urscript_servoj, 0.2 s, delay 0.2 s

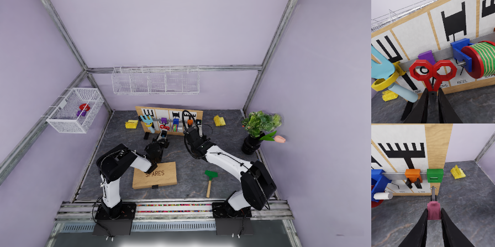R joints 39 85 57 -14 37 28, 374 -135 180, 84 -9 -54, -11 -99 0, 23. L joints -39 113 40 73 -34 19, 419 80 138, 99 -10 -2, -10 -94 -33, 17. Camera -120 -66 886, 63 0 -77, -1 -100 -1
servoj([0.6825, 1.4793, 1.0025, -0.2485, 0.6384, 0.4847]) # right
rq_move(191) # right
servoj([-0.6841, 1.9793, 0.6960, 1.2809, -0.5850, 0.3386]) # left
rq_move(208) # left

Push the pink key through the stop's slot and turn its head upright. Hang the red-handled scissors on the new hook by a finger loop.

rq_move(210) # right
servoj([-0.6748, 1.9988, 0.7011, 1.3165, -0.5628, 0.3496]) # left
rq_move(227) # left
